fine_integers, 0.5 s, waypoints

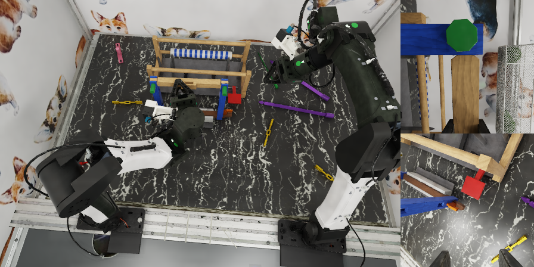R 419 -151 207, 13 52 -85, 41 -80 -43, 43. L 373 126 212, 95 31 -3, 3 0 100, 20. Camera -33 35 801, 40 3 -92, 8 -100 1
41943,-15100,20724,-25623,-5091,-3171,4299,37347,12628,21232,10645,14549,14229,1990

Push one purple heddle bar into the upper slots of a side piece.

44317,-30035,13487,-26762,-13854,-3079,4290,37355,12637,21234,10643,14566,14240,0
